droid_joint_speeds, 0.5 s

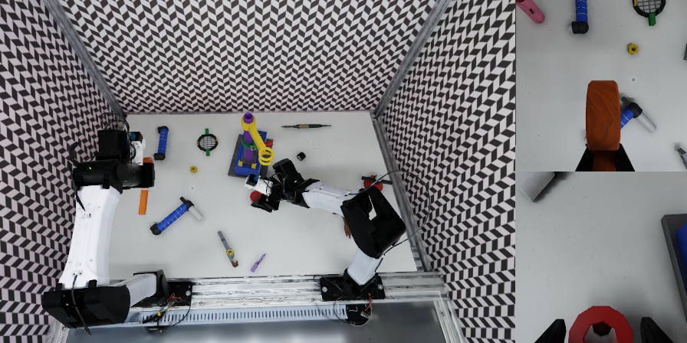R joints 33 103 54 -3 -28 -32, 307 -7 51, 18 68 -71, 97 -26 0, 62. L joints 4 73 79 -68 1 3, 295 319 245, 46 0 -89, 0 -100 0, 16. Camera -92 19 943, 49 -3 -87, -3 -100 2

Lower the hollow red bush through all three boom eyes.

[0.00, 0.00, 0.00, 0.01, 0.01, 0.00, 1.00, 0.00, 0.00, 0.00, 0.00, 0.00, 0.00, 1.00]
